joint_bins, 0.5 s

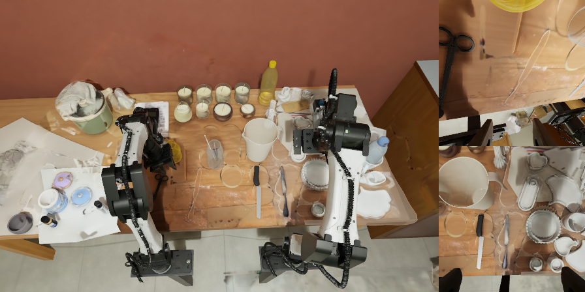R joints -13 76 98 -84 -6 -11, 271 -266 319, 47 -1 -88, -2 -100 0, 94. L joints 6 106 87 -83 19 -4, 300 194 132, -16 -34 -93, 23 -93 30, 39. Camera -139 13 1000, 52 0 -85, -4 -100 -2

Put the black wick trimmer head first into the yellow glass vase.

128 128 128 128 128 128 255 136 103 78 175 91 188 108
